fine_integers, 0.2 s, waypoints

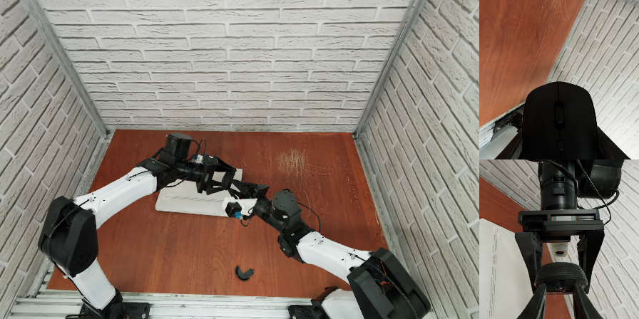R 303 -42 229, 64 77 -3, 45 -34 82, 25. L 342 -24 216, 8 -91 -41, 45 -33 83, 58. Camera -133 -76 900, 63 2 -78, 2 -100 -2
30294,-4167,22870,13395,17605,21370,2485,34230,-2375,21575,19284,5125,-2206,5803

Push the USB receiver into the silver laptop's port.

30612,-3551,21907,13700,17548,21255,1670,34083,-2504,21514,19322,5108,-2312,4708
